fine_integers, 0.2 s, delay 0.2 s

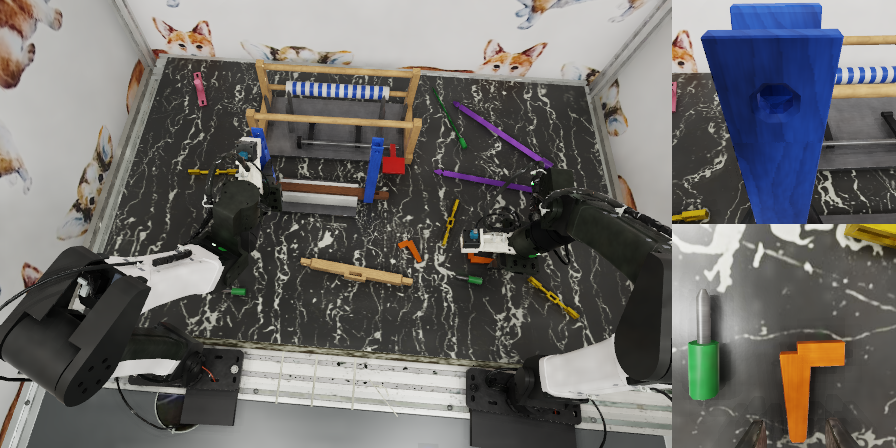R 255 -270 21, 1 26 -97, 100 0 1, 32. L 370 203 135, 96 -3 -27, -3 -100 1, 20. Camera -33 35 801, 40 3 -92, 8 -100 1
25512,-26960,2127,-20840,-20881,-2823,3166,36992,20274,13468,24874,-273,18823,1996

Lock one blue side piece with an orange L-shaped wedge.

25741,-26604,1480,-20801,-20810,-2797,2602,37034,20556,13475,24940,-200,18886,0
